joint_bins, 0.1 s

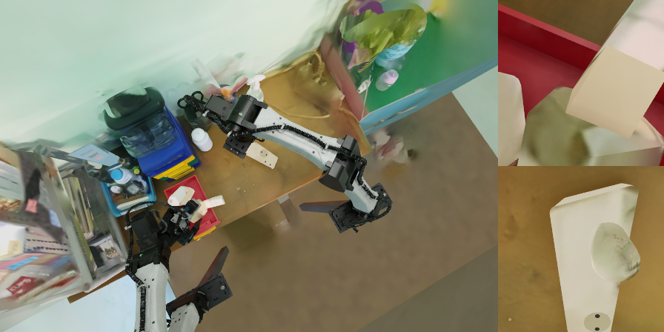R joints 33 131 127 -85 0 4, 372 -63 114, 1 1 -100, 50 -87 0, 78. L joints -6 80 35 -26 31 57, 254 200 39, 24 -54 -81, -92 -39 -1, 65. Camera 189 23 928, 13 -7 -99, -48 -88 0

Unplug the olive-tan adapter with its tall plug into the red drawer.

128 128 128 128 128 128 211 130 123 132 118 129 130 189
